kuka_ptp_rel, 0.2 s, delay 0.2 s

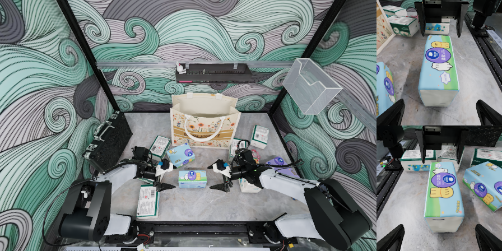R joints 25 84 31 3 -58 -43, 212 -52 99, -3 91 -40, 100 2 -2, 94. L joints -5 84 37 -31 65 76, 213 127 98, -1 -91 -41, -100 0 3, 92. Camera -58 59 802, 65 0 -76, 0 -100 0

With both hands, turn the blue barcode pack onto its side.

R: PTP_REL {A1 2.20, A2 2.39, A3 0.14, A4 3.97, A5 1.54, A6 2.35}
R: GRIP(93.8)
L: PTP_REL {A1 -3.09, A2 0.56, A3 -1.90, A4 7.86, A5 -1.51, A6 -6.09}
L: GRIP(93.8)
